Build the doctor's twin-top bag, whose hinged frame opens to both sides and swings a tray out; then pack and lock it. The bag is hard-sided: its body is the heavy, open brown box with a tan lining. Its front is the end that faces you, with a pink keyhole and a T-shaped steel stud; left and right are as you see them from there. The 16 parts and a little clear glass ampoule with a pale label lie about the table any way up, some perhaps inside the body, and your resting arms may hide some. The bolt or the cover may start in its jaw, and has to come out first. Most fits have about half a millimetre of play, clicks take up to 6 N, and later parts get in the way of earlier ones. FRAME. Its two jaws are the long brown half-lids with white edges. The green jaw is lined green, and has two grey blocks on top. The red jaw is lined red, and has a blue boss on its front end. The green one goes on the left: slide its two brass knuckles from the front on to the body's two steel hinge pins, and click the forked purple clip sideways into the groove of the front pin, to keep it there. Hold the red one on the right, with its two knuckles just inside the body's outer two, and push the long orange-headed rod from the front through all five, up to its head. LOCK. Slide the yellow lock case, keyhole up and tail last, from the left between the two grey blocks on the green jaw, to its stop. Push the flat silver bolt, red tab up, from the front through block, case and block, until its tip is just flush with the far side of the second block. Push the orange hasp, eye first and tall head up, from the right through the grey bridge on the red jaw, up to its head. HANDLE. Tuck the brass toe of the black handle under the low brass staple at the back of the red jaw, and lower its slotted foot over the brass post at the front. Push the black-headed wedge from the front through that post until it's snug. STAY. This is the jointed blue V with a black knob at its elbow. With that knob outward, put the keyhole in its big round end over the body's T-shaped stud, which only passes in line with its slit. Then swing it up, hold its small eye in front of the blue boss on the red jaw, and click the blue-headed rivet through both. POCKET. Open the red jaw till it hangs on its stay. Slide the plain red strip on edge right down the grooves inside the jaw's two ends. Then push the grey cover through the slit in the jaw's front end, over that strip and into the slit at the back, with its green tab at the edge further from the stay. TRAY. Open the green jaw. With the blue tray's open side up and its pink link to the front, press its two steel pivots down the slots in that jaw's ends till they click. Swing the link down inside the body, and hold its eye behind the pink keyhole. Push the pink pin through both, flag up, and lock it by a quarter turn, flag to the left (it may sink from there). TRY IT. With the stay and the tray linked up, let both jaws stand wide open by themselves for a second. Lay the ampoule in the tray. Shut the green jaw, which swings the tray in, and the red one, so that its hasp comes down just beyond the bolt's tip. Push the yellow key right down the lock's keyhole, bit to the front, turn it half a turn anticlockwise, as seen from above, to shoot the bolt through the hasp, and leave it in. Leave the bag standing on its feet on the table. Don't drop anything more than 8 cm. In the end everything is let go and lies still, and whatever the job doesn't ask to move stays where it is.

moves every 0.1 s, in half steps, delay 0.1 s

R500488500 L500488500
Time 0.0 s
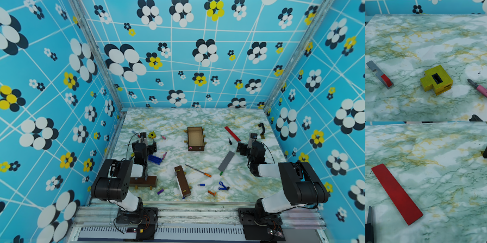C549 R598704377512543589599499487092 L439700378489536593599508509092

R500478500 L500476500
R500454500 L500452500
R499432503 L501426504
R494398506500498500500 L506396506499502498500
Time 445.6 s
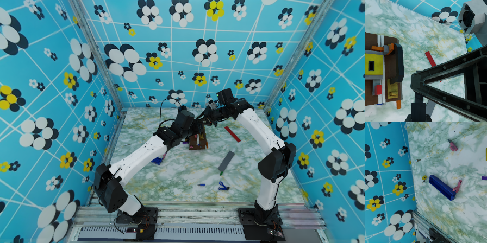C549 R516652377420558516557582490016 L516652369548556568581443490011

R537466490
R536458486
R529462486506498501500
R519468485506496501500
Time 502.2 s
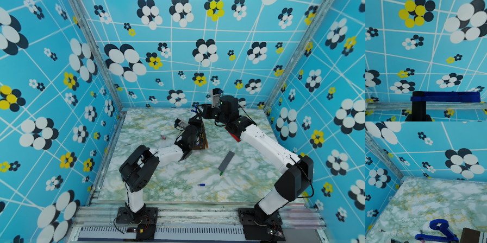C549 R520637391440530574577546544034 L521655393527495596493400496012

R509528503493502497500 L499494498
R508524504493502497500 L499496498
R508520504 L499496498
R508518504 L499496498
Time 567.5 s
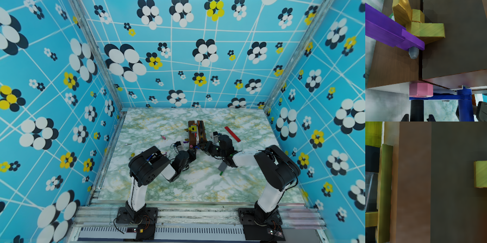C549 R522702370422541548548587503020 L516713367552538576559419500019

R498508494
R498508494
R501506494
R501506494
R501508494
R498506494
R498506494
R498508494
R501508494
R501506494
R501508494
R498508494
R498506494
R498506494
R501508494
R501508494
R501508494
R498506494
R498508494
R498508494
R501508494
R501508494
R501508494
R501508494
R501508494
R502506496
R509504492 L495496492
R516500487 L489492483
R524492475 L482476473
R532484462 L481454467
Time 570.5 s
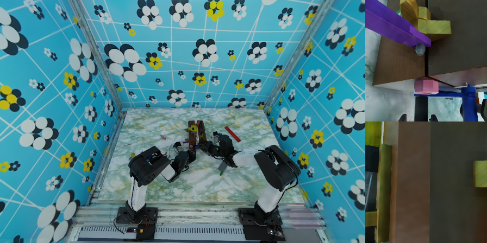C549 R522703369423541548549587503020 L515714366552539576560420501021

R531450460 L469430482503510512500
R525422465 L454424499501518528500
R514408474 L441462508500534550500
R510408479 L433506511496546570500
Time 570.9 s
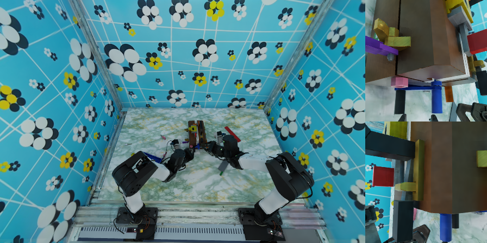C549 R526694366423540550548587504020 L511701365554538575562422495021

R503412493495500492500 L444544498492560579500
R500416500494502487500 L451558484489570581500
R501434516497506478500 L456544474489580574500
R504452528500510471500 L459530470489586567500
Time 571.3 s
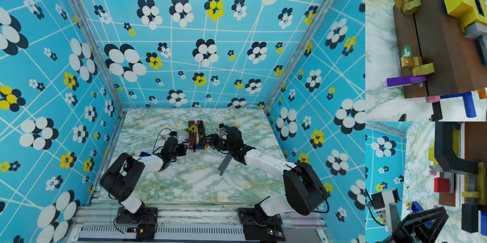C549 R526677368424540551549587506020 L501704369553558562582447480021

R505472533501512466500 L460522461490592557500
R505488537503514460500 L463524450485596550500
R508504538500514457500 L467526438480600542500
R511508536500514457500 L471518430479604533500
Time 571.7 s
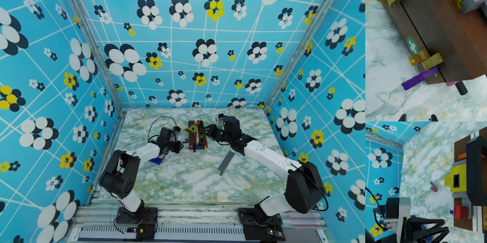C549 R525667375432546558560579508020 L495704371555574540579470447021

R515508533503514457509 L482498421479606519500
R515506531505512456509 L490482416478606507500
R516508528505512456505 L506462410479604490500
R518508527505510456500 L518448407477602477500
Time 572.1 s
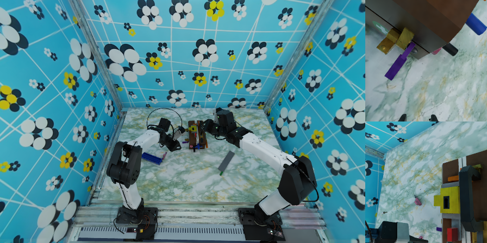C549 R525666382446554564574567506028 L493702368557582509549475417021

R521516525505510456500 L529440409478586467500
R520522523505510456500 L538436415479574461500
R518546517504508462500 L539440424480554463500
R515566512502508467500 L539446436482540466500
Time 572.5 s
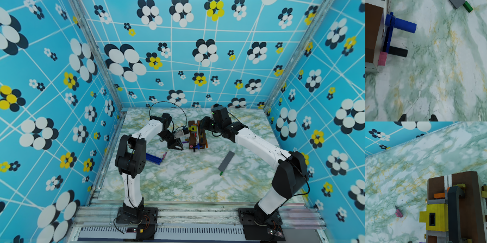C549 R526666388459560569585552506028 L498696362564575481508469405021

R514568510500506478500 L536456445482526473500
R512566514500504486500 L535464455483520478500
R505550516500504493500 L529470464485514481500
R499534517 L524474470486508485500
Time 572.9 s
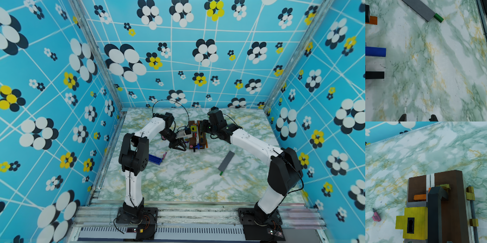C549 R528675390467564569591542504028 L503691359568567471491468406021

R500520512 L515478471486504490500
R502514506 L511480473486502493500
R504508502 L508482476486502493500
R504510499 L506482477487502494500
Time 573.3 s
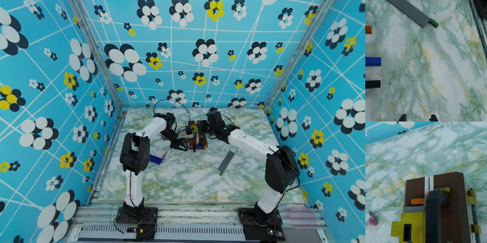C549 R527677391467563570591542504028 L504691358570565469488469406021

R504510499 L506482477487502494500
R504512499 L505484478485502495500
R506510498 L505484478485502495500
R506512498 L506484477485502495500
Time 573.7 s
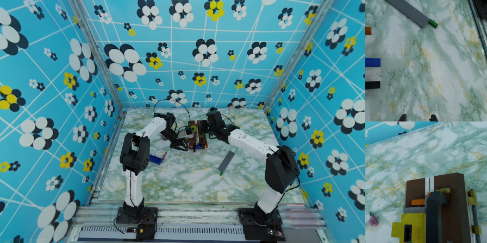C549 R527677391467563570591542504028 L504690358570565469487469406021

R506512498 L505486475485500495500
R504512499 L505484478485500495500
R506512498 L505484478485500495500
R505512497 L505484478485500495500
R505512497 L506484477485500495500
R505512497 L506484477485500495500
R506512498 L504486481488500496500
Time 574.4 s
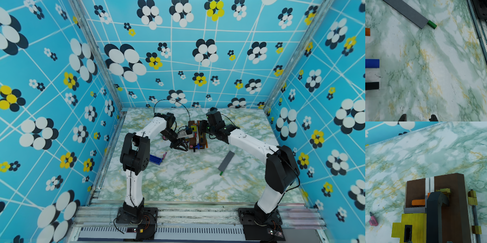C549 R527677392467563571591542504028 L505690357570564468487468406021

R506512498 L502488482489500498500
R506512498 L502490482489500498500
R503512498 L502490482489500498500
R503512498 L502490482489500498500
R503512498 L502490482489500498500
R503512498 L502490482489500498500
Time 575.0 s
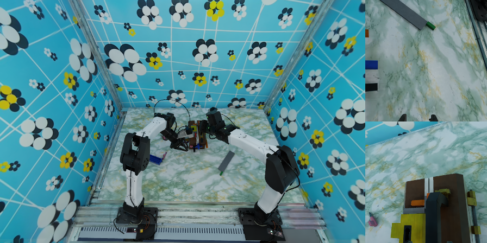C549 R527677392468563571591542504028 L505690357570563468487467406021

R503512498 L502492484492500498500
R502512496 L502494489494500499500
R503510498 L500496493
R503510498 L499496496
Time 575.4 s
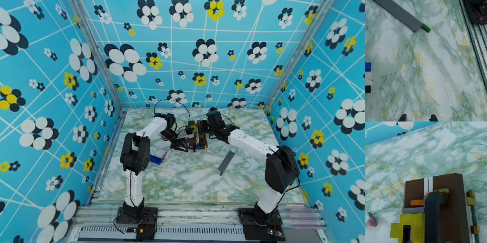C549 R527678392468563571591542504028 L505689355571562466486464408021

R502508499 L498498497
R501506497 L498498497
R499514506
R496520512
R492526520
R491520523
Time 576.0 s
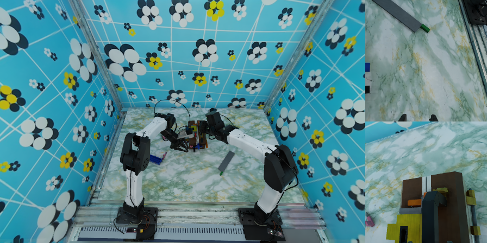C549 R527680392469564570591541503028 L505689355571561465486464408021

R489508524
R490494525
R492484524505500504500
R493486522505500504500
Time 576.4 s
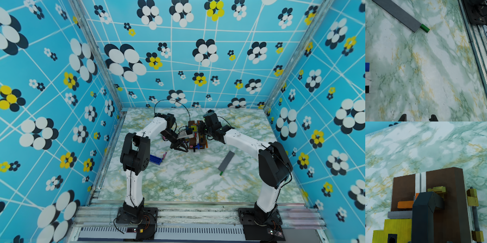C549 R526686394470566569592540502028 L505689355571561465486464408021

R493490522
R490494521
R490492518
R493486514
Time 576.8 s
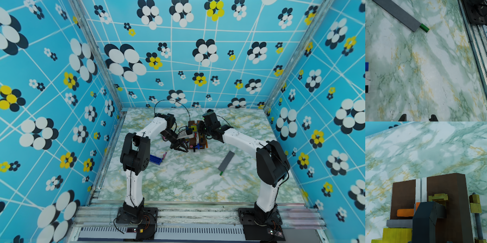C549 R525687396470566569592540502028 L505689355571561465486463408021

R495482511
R495480511
R497482509
R497482509
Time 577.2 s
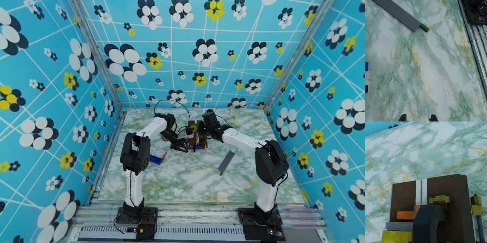C549 R525687397470566569592540502028 L505689355571561465486463408021

R497482509
R497484509
R497484509
R497482509
R496484508
R496484508
R496484508
R496484508
R496484508
R497486507
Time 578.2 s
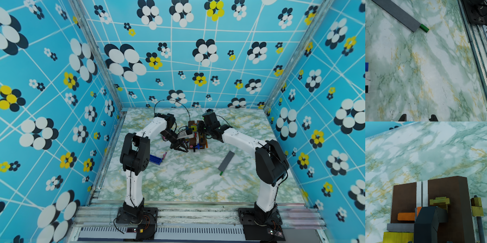C549 R525686397470565569592540503028 L505689355571561465486463408021

R498492504
hold
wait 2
R497500499500498500494
R497500499500498500494
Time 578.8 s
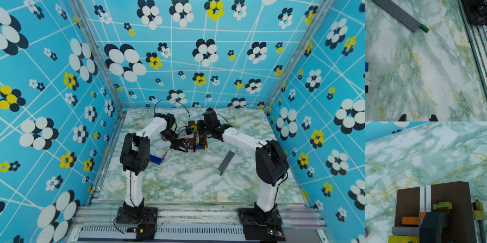C549 R524685398469564570591541503027 L505689355571561465486463408021

R500500500500498500491
R500500500500500500494
hold
hold
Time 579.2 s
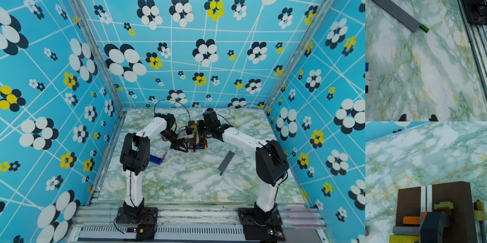C549 R524685398469564570591541504018 L505689355571561465486463408021

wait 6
R504498499499500503500
R510496501500500507500
R517494501500500514500
R525492498499500520500
R538492492498498530500
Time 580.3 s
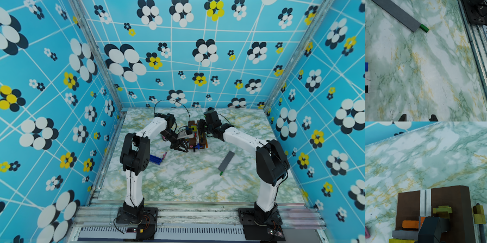C549 R525684399466563570590544504018 L505689355571561465486463408021

R556488490497500535500
R568490491496502541500
R567498489494502542500
R559506488495498544500
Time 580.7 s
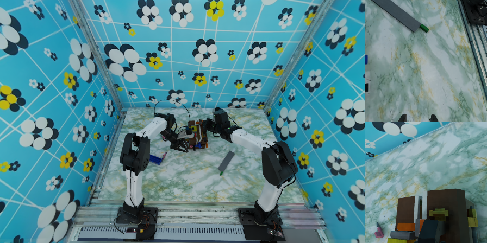C549 R533683400456555571581559504018 L505689355571561465486463408021

R549510484495496547500
R541508483497494547500
R533496485502492551500
R526488488506492553500
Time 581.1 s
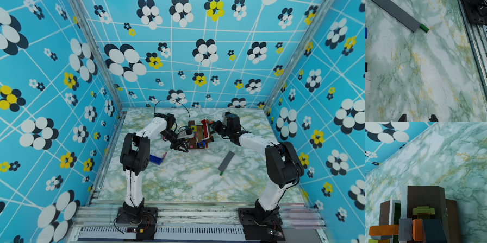C549 R545689400449550570568573498018 L505689355571561465486463408021

R522488490509490554500
R521498491508490552500
R517508493507490551500
R506504491506490539500
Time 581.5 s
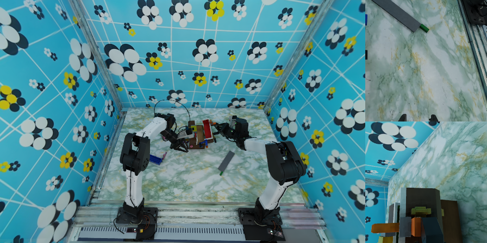C549 R552693400438535570547588498018 L505689355571561465486463408021

R501496490508490533500
R499488491511492531500
R501494490510492529500
R502498489506494524500
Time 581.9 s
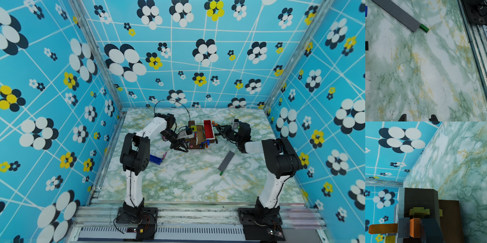C549 R554695400433526570535594499018 L505689355571561465486463408021

R500496488506494520500
R500492488508494519500
R501496490507494517500
R502500489507496517500
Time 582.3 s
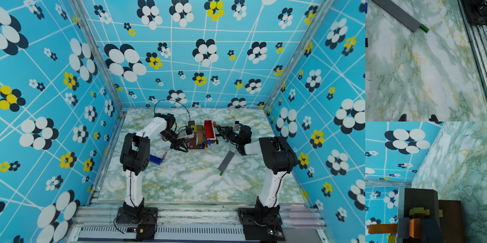C549 R555697400431519570526597499018 L505689355571561465486463408021

R502500489505496516500
R501494487505496511500
R498492487504496507500
R498492487503496505500
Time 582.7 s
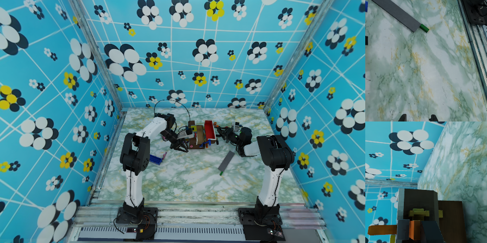C549 R555698400430514570520598500018 L505689355571561465486463408021

R498494487
R498496487
R498498487
R498498487
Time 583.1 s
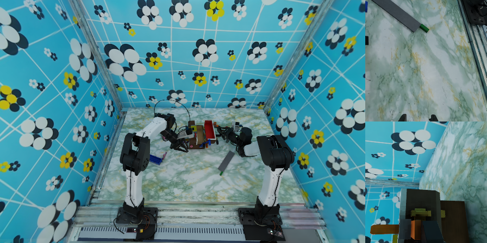C549 R555697400430513570519598501018 L505689355571561465486463408021

R498498487
R498498487
R498498487
R498498487
R498498489
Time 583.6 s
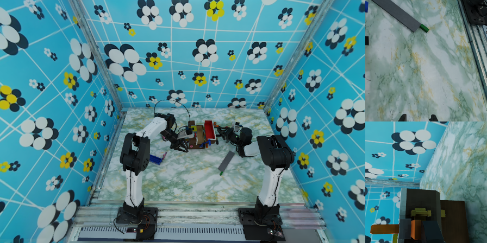C549 R555697400430513570519598501018 L505689355571561465486463408021

R497496492
R496496493
R497498495
R497498495
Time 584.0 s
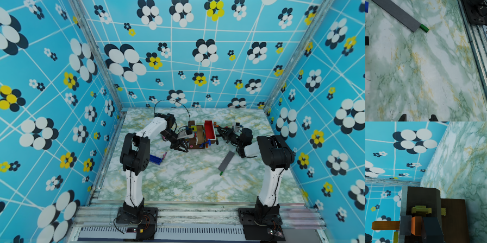C549 R555697399429512570519598502018 L505689355571561465486463408021

R497498495
R497498495
R497498495
R497498495
R496498498
R497496499
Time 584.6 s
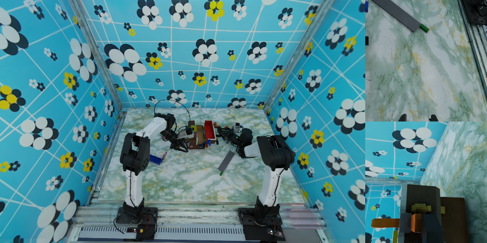C549 R555698399429512569519598502018 L505689355571561465486463408021

R497496499
R497496499
R497496499
R497498499
R497500499
R497500499500500500510
R499500498500500500510
R500500500500500500506
R501504502
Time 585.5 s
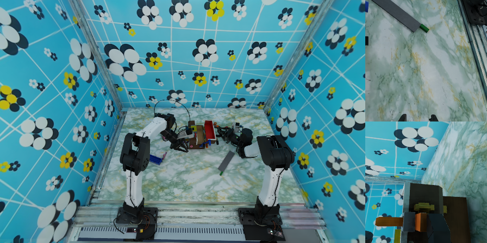C549 R555697399428511569518598503026 L505689355571561465486463408021

R501504502
R500504500
R500504500
R500504500
R501504502
R501504502
R501504502
R500504500
R500504500
R501504502
R501504502
R501504502
R501504502
R501504502
R501504502
R501504502
R503504501
R503504501
R501504502
R501504502
R501504502
R501504502
R501504502
R503504501
R503504501
R501504502
R501504502
R501504502
R503504501
R512502492
R522502486
R536498474498502497500
R548486468501502494500
R554470505506504470500
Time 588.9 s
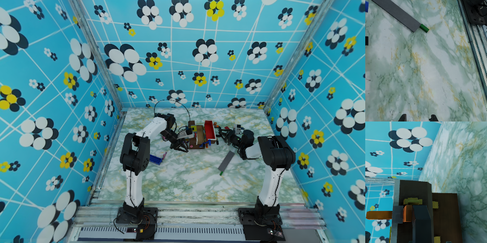C549 R559699396429514569518598499027 L505689355571561465486463408021

R557470546509508444500
R553482573506504422500
R555502576501502406500
R562536550489496400500
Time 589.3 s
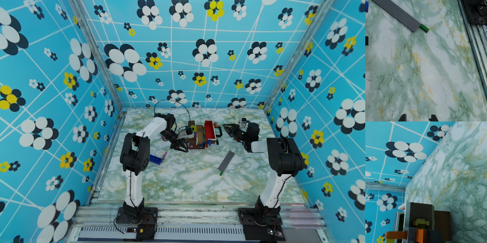C549 R566693405436524573540591505027 L505689355571561465486463408021

R565560527480490393500
R569568500474478395500
R568574484470470395500
R569582459463460400520
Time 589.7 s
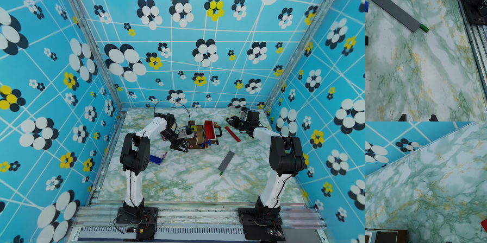C549 R574692414452552571578563507027 L505689355571561465486463408021

R567584442456454404520
R567574423452444409511
R566564414451438415500
R558554409453440428500
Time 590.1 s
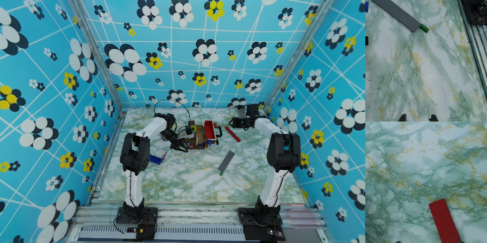C549 R583699411469578553595525520046 L505689355571561465486463408021

R551550409456444440500
R540546419461452456500
R533540430468460466500
R524534449475472476500
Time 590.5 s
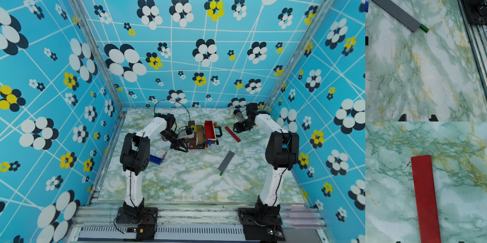C549 R589705401482592534591503541046 L505689355571561465486463408021

R519532464480480484500
R512530475486488490500
R508528483489494495500
R507520486491496497500
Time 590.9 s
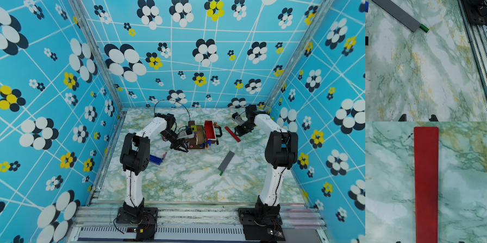C549 R591708397486595527587499549046 L505689355571561465486463408021

R506518484491498497500
R506518484491498497500
R505518485492498498500
R505518485492498498500
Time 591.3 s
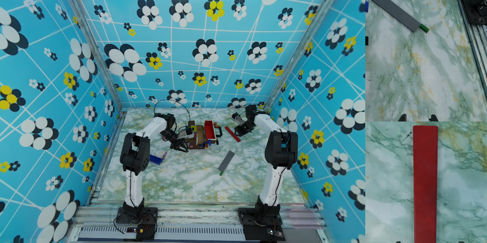C549 R592708398486595527587498550046 L505689355571561465486463408021

R505518485490498499500
R503518483490498499500
R503518483490500499500
R503516483490500499500
R503516483490500499500
R503516483490500499500
R503516483490500499500
R503516483490500499500
R503516483492500498500
R504512488493500500500
R503506491
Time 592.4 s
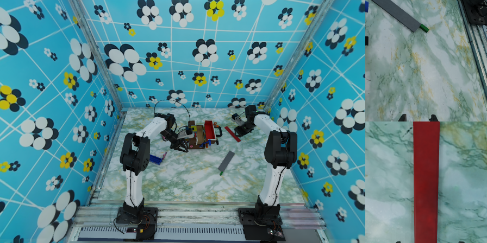C549 R592710397487596525587499550046 L505689355571561465486463408021

R502504492
R501502494
R499502496
R499502496
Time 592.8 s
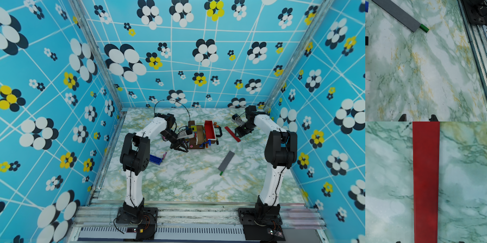C549 R592710396487596524587500550046 L505689355571561465486463408021

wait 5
R494512499
R492522503499498498500
R489534505
R491536508
R492532510
R490522514
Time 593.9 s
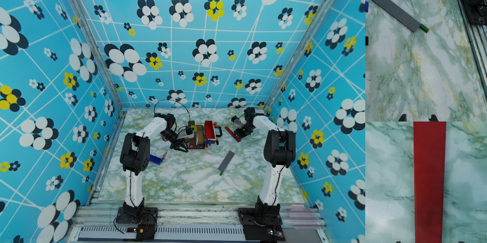C549 R592716395487597520587501550046 L505689355571561465486463408021

R490514514
R488514515
R489516512
R488518510
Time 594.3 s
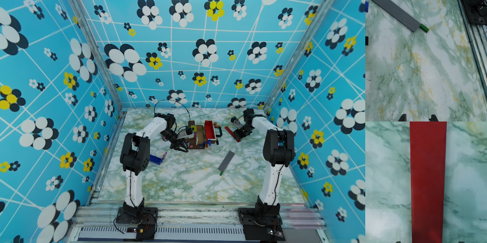C549 R592718396487597521586500550046 L505689355571561465486463408021

R489516509
R489510509
R491504508
R490502507
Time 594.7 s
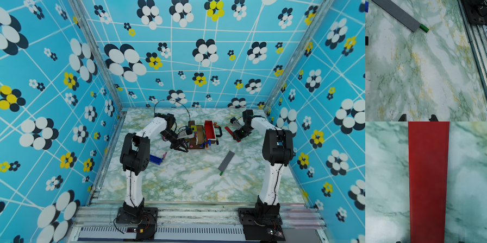C549 R592720397487597521586500550046 L505689355571561465486463408021

R490500507
R492502505
R491502504
R491502504
R491502504
R492500505
R490500507
